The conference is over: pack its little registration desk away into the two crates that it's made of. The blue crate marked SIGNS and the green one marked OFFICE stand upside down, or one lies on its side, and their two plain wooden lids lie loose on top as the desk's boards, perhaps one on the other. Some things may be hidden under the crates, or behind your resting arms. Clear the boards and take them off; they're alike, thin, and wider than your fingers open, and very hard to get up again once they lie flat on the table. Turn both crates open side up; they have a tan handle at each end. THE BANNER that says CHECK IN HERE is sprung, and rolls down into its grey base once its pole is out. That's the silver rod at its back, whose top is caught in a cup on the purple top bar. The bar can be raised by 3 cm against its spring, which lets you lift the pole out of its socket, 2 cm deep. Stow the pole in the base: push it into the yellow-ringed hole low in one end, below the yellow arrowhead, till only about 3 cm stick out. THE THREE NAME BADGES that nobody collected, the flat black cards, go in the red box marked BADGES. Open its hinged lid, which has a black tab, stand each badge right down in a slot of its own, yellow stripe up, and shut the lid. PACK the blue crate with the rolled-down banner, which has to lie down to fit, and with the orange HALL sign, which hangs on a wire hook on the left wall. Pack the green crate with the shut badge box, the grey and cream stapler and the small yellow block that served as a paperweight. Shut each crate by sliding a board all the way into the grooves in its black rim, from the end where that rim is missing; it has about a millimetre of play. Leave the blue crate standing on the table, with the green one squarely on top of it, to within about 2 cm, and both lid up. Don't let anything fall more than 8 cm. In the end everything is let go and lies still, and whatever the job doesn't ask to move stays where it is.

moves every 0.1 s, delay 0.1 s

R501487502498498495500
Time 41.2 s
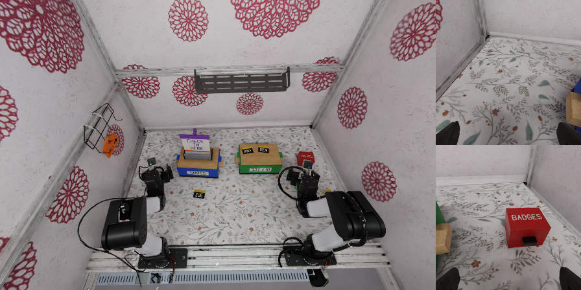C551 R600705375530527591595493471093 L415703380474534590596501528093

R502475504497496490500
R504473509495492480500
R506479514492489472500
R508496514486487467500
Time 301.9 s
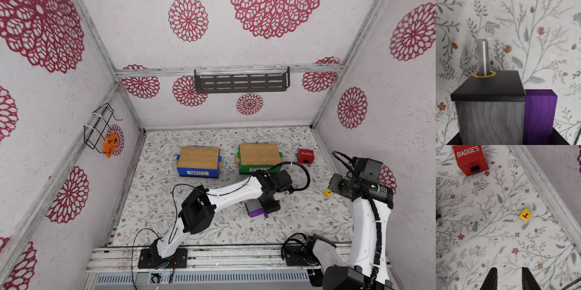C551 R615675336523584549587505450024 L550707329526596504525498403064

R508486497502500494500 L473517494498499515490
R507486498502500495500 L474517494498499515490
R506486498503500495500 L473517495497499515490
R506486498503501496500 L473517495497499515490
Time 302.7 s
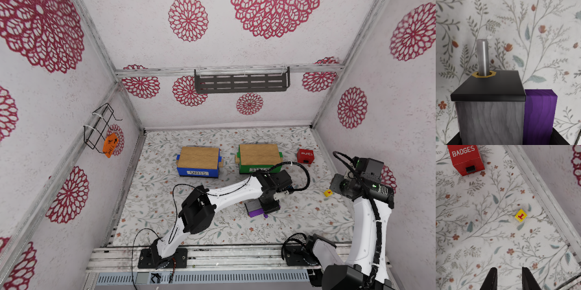C551 R615675336524584548587503451024 L549708329524597504525498403064

R506486499503501496500 L477514494498499513490
R505488498502501496500 L477513494498499513490
R503492498501500497500 L477513495498499513490
R501496498 L477512495497499513490
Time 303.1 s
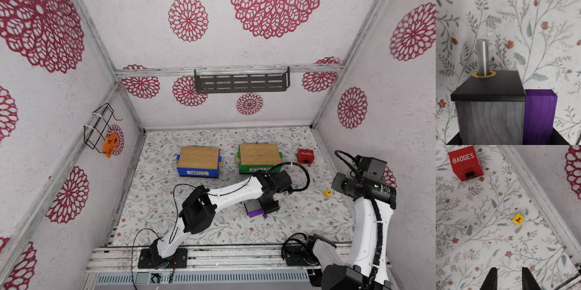C551 R617672336527582550587502450024 L548708329524597505526499403064

R500498498 L477512495497499512490
R500498498 L478513494497499512490
R500498498 L478513494497499512490
R500498498 L478513493497500512490
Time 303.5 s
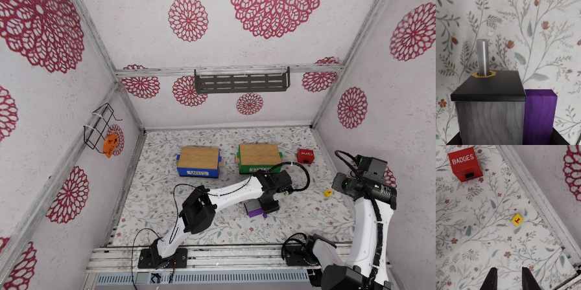C551 R617672336527582550587501451024 L548708329523597505526499403064

R500498498 L478513494497499512490
R500498498 L478513494497499512490
R500498498 L478513494497499512490
L478513493497499512490
L478513493497499512490
L479512494497499512490
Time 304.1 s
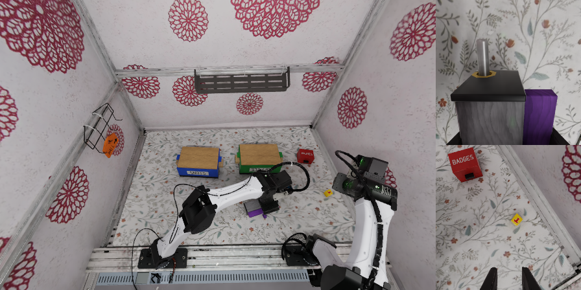C551 R617672335528582550587501450024 L548708329522597505526499403064

L480511494497499511490
L481511495497499510490
L481509495498499510490
L482509495498499510490
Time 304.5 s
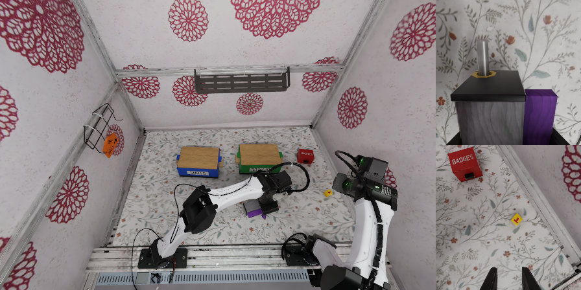C551 R617672335528582550587501450024 L547709329521598505526499403064

L482509494498500510490
L482509495498499510490
L481509495497499510490
L481508495498499509490
L482507496498499509490
L482506495498499509490
L482506496498499509490
L482506495498499509490
L482506495498499509490
L482506495498499509490
L482506495498499509490
L482506495498499509490
L483506495498499508490
L486505496498499507490
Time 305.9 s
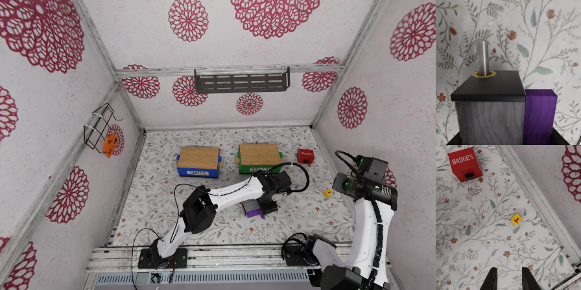C551 R617672335528582550587501450024 L545709329518598505526500403064

L490504497498500505490
L492503497498500504490
L494503498499500504490
L495503497499500503490
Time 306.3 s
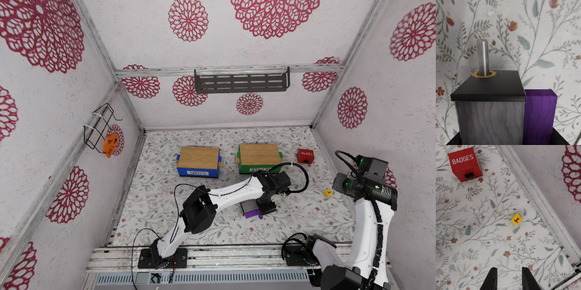C551 R617672335528582550587501450024 L544709329516599504526500403064

L495503498499500503490
L494504498499499503490
L495504498499499503490
L495504498499500503490
L495504498499500503490
L494504498499500503490
L494504498498500503490
L495504498498499503490
L495504498498500503490
L495504497498500503490
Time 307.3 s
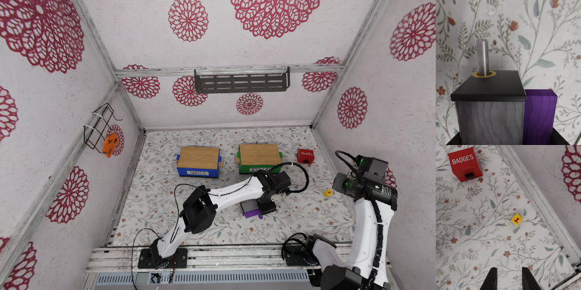C551 R617672335528582550587501450024 L544709329516599504526500403064

L495504497499500503490
L495504497499500503490
L495504497499500503490
L494504498498500503490
L495514498498500503490
L496533498498500503490
L496543497498500503490
L494539496498500503490
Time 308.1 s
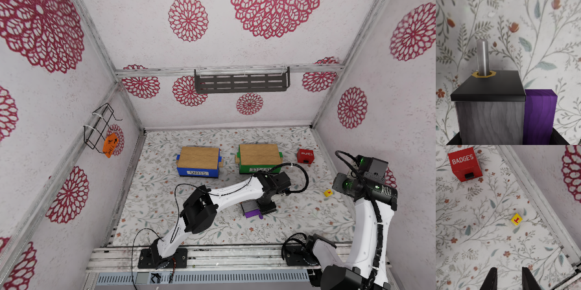C551 R617672335528582550587501450024 L544714329515599504526500404064

L496525497
L499510499
L499504499
L497505498
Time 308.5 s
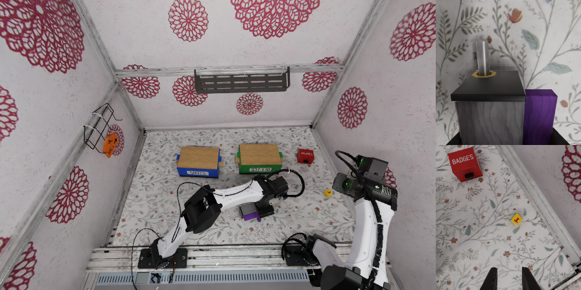C551 R617672335528582550587501450024 L544719329515599504526500403064

L495505497
L494505497
L494505496
L494505496
L494506496
L494506497
L494505497
L494506496499500503490
L494506496498500503490
L493506497498500503490
L493506497498499503490
L494505496499500503490
L494505496499500503490
L493506497498500503490
L493506498498499503490
L493505497498500503490
L494506496498500503490
L494505496498500503490
L494505496498500503490
L494505497498500503490
L494505497498500503490
L494506496498500503490
L494505496498500503490
L494505496498500503490
L494505497498500503490
L494505497498500503490
L494505496498500503490
L494505496498500503490
L494506496498500503490
L493506496498500503490
L494506496498500503490
L494506496498500503490
L494505496498500503490
L493505497498500503490
L494505497498500503490
L494505496498500503490
L494505496498500503490
L494505496498500503490
L494505496498500503490
L494505496498500503490
L494505497
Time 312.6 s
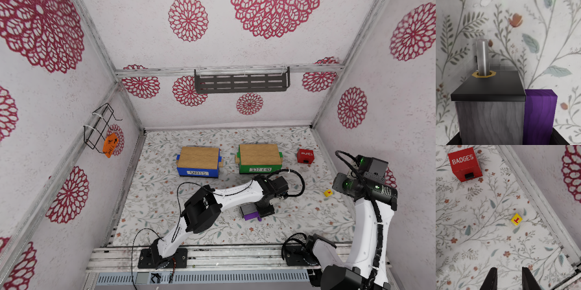C551 R617672335528582550587501450024 L544719329515599504526500404064

L494505497
L496505498
L497504498
L497504498
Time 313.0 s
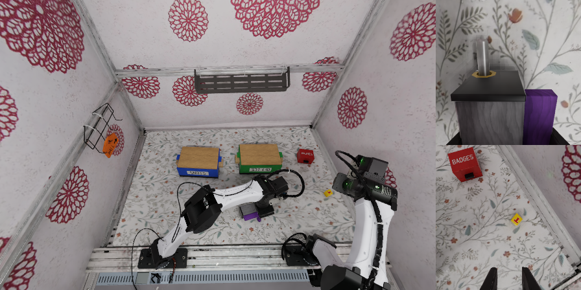C551 R617672335528582550587501450024 L543719329514599504526500404064

L497504497
L497503498
L497503498
L497503498
L497503497
L497503498
L497503498
L497503498
L497503498
L497503498
L497503498
L498503498
L498502499
L499502500
L499502500
L499502499500500500514
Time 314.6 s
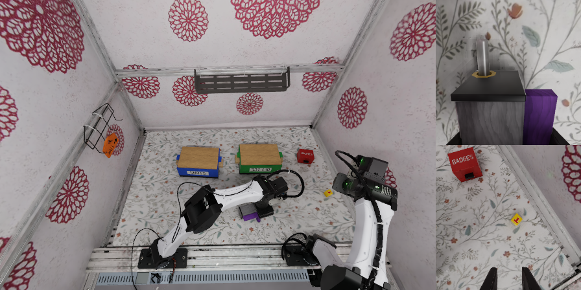C551 R617672335528582550587501450024 L543719329513599503526500404064

L499502499500500500514
L499501500500500500513
L499501500
hold
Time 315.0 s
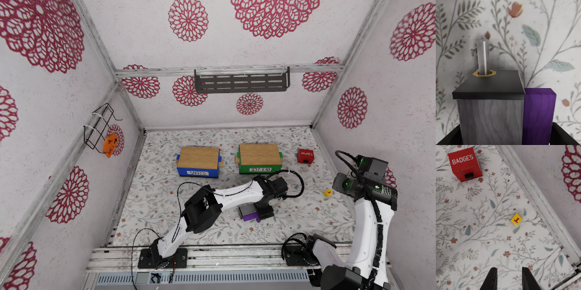C551 R617672335528582550587501450024 L543720328513599503526500404076

hold
L498488499
L496475498
L495460498501500498500
L496446499502500496500
L496431499504500491500
L497422500506500487500
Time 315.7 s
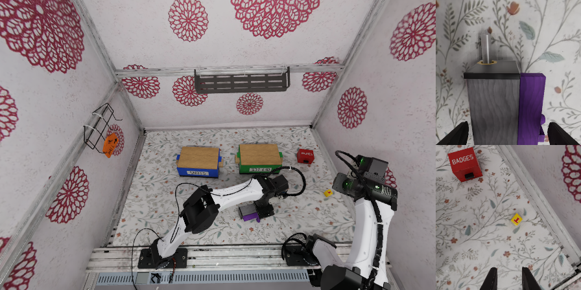C551 R617672335528582550587501450024 L542710328514599504526500404076

L490427507506499486500
L485436515506497485500
L477458527504496488494
L472478533503495490494
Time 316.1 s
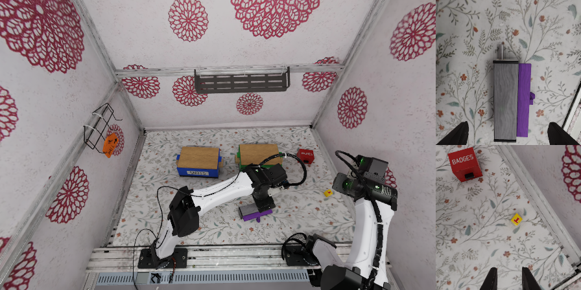C551 R617672335528582550587501450024 L537689333528595511530502405073

L473491534502496492500
L476495534502497492494
L479492534503498490494
L479489535503498489500
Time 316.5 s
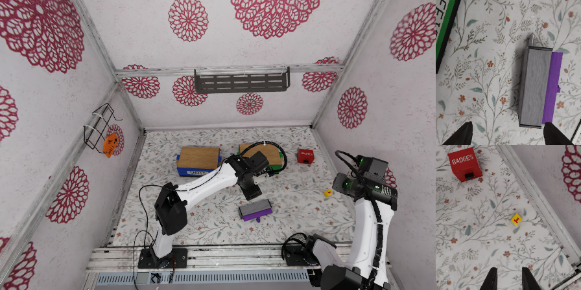C551 R617672335528582550587501450024 L527691342530595512536501407066

L487487525503499490500
L487487525504499491494
L485489527504499491494
L479490531503498491500
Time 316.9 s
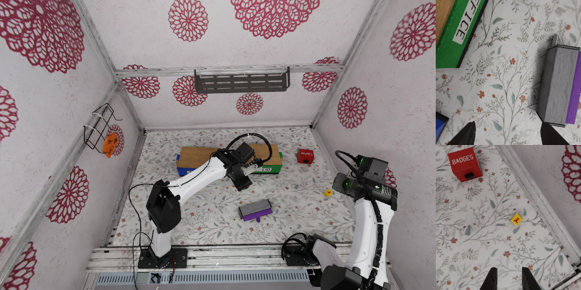C551 R617672335528582550587501450024 L521690351534593514540499408061

L483489527503499492500
L484489527504499491494
L484489526504500491494
L479489530504499490500
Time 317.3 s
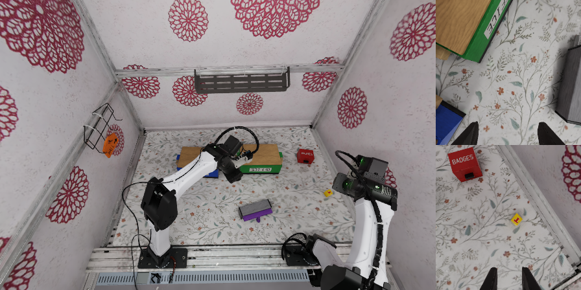C551 R617672335528582550587501450024 L513690360538591516544498410055

L484489525504499491500
L484489526504499491494
L484489526504499491494
L480488531504499491500
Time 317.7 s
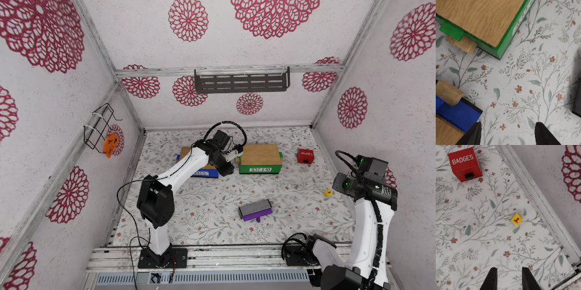C551 R617672335528582550587501450024 L506690368542589519548496413050

L484490526504499492500
L484491528504499492494
L486492530504499492494
L482493535504499491500
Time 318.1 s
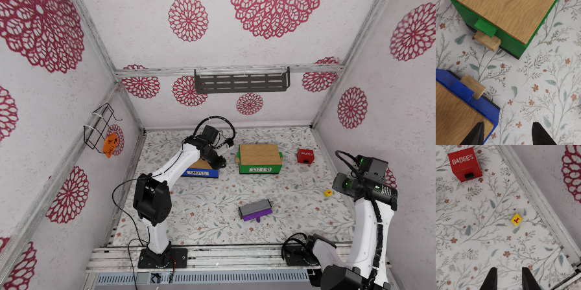C551 R617672335528582550587501450024 L498689376545587522552494415044

L487495531503499493500
L485496532503499493494
L485496532503499492494
L481495537503499491500
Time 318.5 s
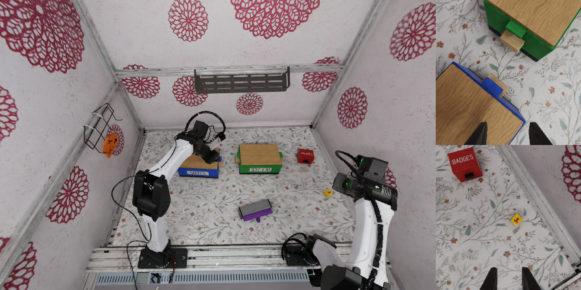C551 R617672335528582550587501450024 L491689385548584525556492417039

L485496530503499493500
L484495531503499493494
L484496530503499493494
L480495536503499492500
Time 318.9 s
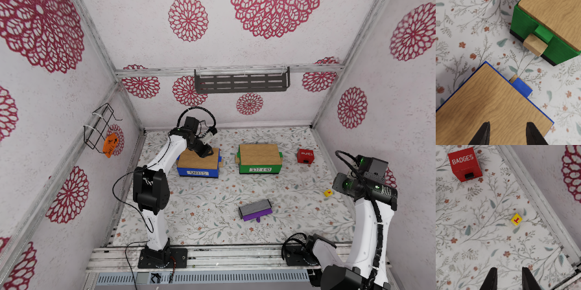C551 R617672335528582550587501450024 L483688395551581529559491420034

L484498527502499493500
L482499527501499494494
L483499525501499493495
L483497529502499493500
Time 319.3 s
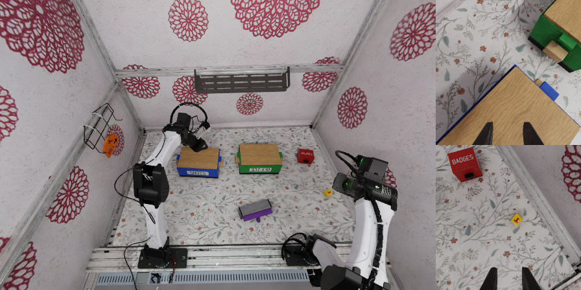C551 R617672335528582550587501450024 L476688404553578532562489423029

L482499525501499493500
L487506518501500495500
L495511511500501496500
L500514507501502496500
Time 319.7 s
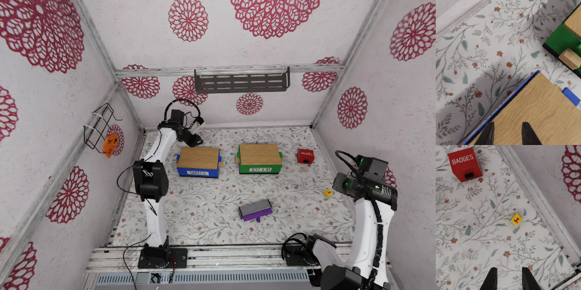C551 R617672335528582550587501450024 L470689410554577534565488425029

L501515508501502496500
L500515508501501496500
L498514509501501497500
L498514508501501497500
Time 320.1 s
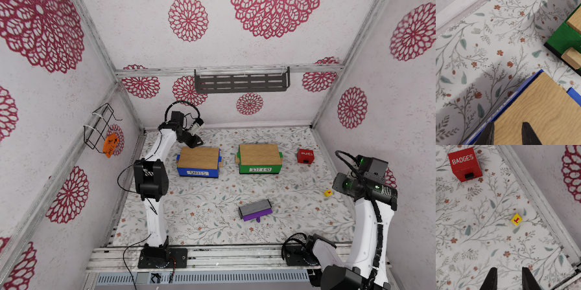C551 R617672335528582550587501450024 L470691411556576534564487425029

L498514508501501497500
L498515507501501497500
L499512506501501497500
L500510506501501497500
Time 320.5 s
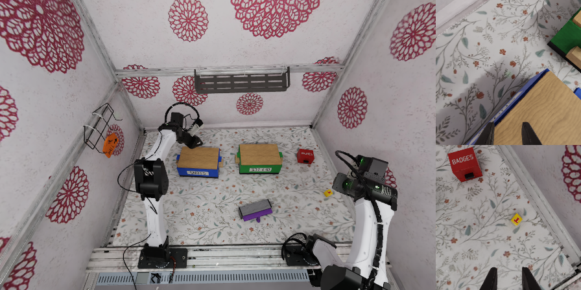C551 R617672335528582550587501450024 L469694412556576535565487425029

L500507505501501497500
L500507505501501497500
L500507504
L500507504
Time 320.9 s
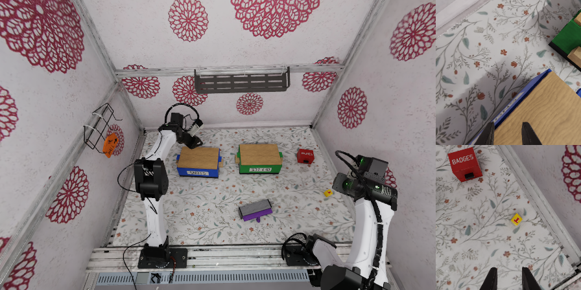C551 R617672335528582550587501450024 L469694412556575535565487425029

L500507504
L500507503
L500507503
L500507503
L500506504
L500506504
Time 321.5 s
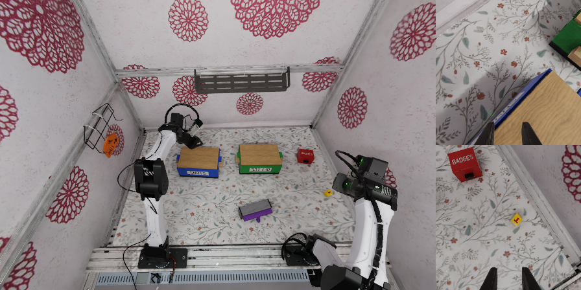C551 R617672335528582550587501450024 L469694412556575535565487425029

L500506504
L500506504
L500506504
L500506504
L500506503
L501504502
hold
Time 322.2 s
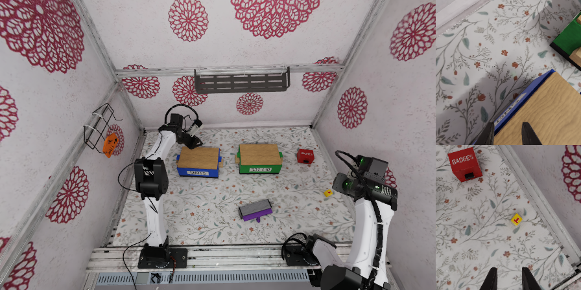C551 R617672335528582550587501450024 L469696413557574535564486425029

hold
hold
L500507500
L500512500
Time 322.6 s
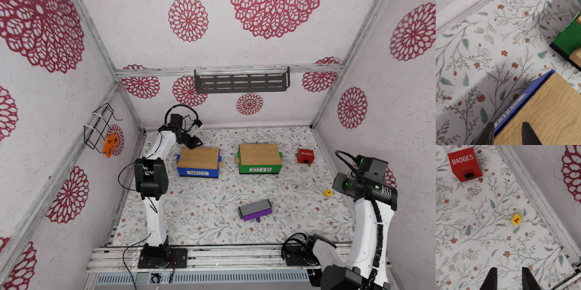C551 R617672335528582550587501450024 L469696413558574535564486425029

L499516499
L499510501
L499507502
L499506503
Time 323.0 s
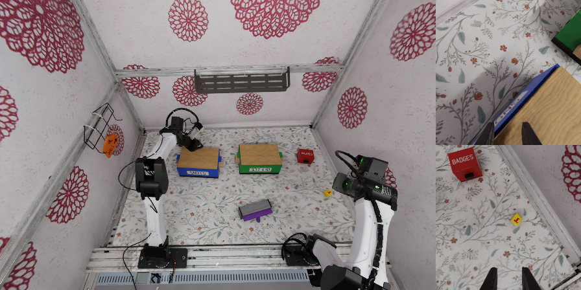C551 R617672335528582550587501450024 L469700413558574534564485425029

L499508502
L499509501
L499509501
L499508501
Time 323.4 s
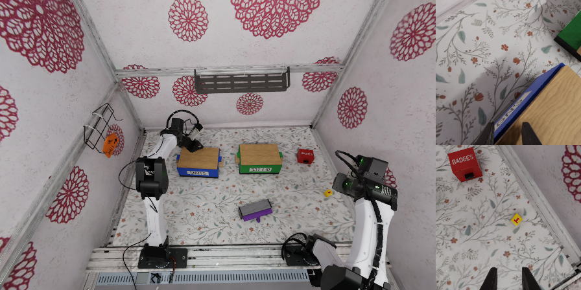C551 R617672335528582550587501450024 L469703413558574535564485424029

L499505501
L499505501
L499505500
L499505499
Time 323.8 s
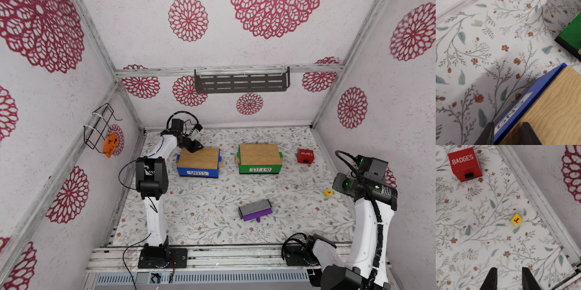C551 R617672335528582550587501450024 L470703413559573535564486424029

L499505499
L498505499
L498505499
L498505499
L498505499
L498505499
L498505499
L498505499
L498505499
L499505499
L498504499
L498504499
L499504499
L499504499
L498505499
L498504499
L499504499
L498504499
L499504499
L499504499
L498504499
L498505492
L498505485
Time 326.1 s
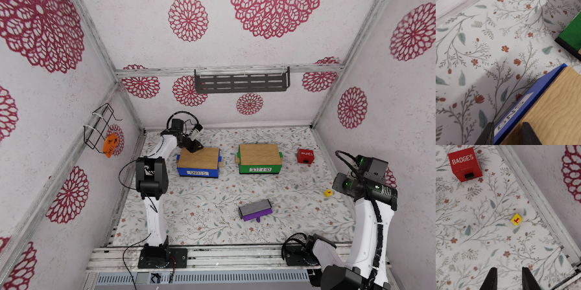C551 R617672335528582550587501450024 L470703413560572536563486424029

L497505479
L497504473497499503500
L497505469495499504500
L497506467494499503500
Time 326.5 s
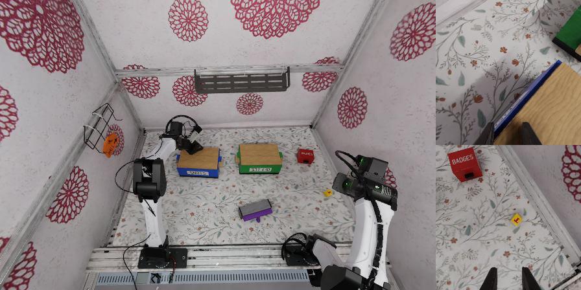C551 R617672335528582550587501450024 L469702410560570539563489423029

L497506465493499503500
L497506464492499503500
L498507470492499502500
L499507476491499502500
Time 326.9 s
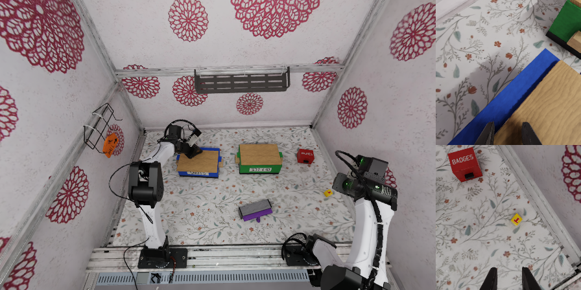C551 R617672335528582550587501450024 L468702404560570540563491423029

L499507481491499502500
L500507482491499502500
L500500483491499502500
L499492484491499502500
L499485485491499502500
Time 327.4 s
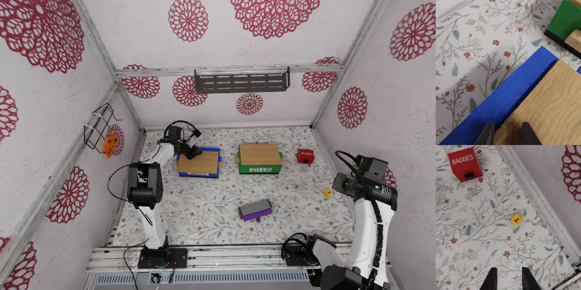C551 R617672335528582550587501450024 L468702403559571538563489423029

L500478488493499502500
L500479491495499501500
L501481495
L502482498
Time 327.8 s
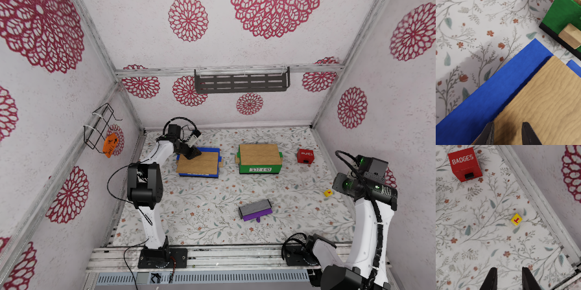C551 R617672335528582550587501450024 L468701400558574533563484424029

L502483500
L502482502
L502481503504499500500
L502481503504499500500
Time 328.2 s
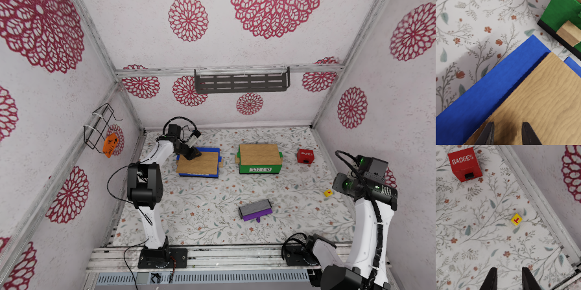C551 R617672335528582550587501450024 L467701400558575532563483424029

L502481503504499500500
L502481503504500500500
L502481503504500500500
L503481503504500500500
L503481503504500500500
L503481503504500500500
L502481503504500500500
L502481503504500500500
L502482503504499500500
L502483502503500500500
L502483502503499500500
